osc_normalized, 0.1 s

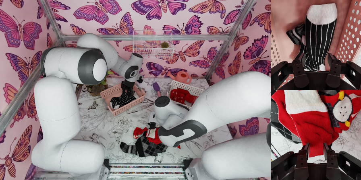R 196 -134 78, -5 -25 -97, 96 -29 2, 30. L 486 139 84, -20 26 -94, -79 -61 0, 50. Camera -136 61 890, 64 1 -77, 1 -100 0

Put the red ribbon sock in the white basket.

[0.000, -0.001, -0.010, 0.000, 0.000, 0.000, 0.29, 0.000, 0.000, 0.000, 0.000, 0.000, 0.000, -0.17]
